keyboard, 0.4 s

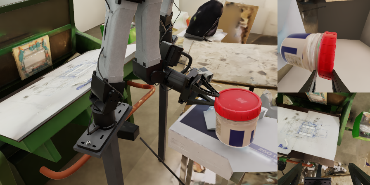R -126 143 1191, -44 88 18, 35 -1 94, 92. L 200 391 513, 81 17 -56, 15 -99 -9, 31. Camera 559, -2 58 82, 100 4 0

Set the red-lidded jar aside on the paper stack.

L> f23 s2 x21
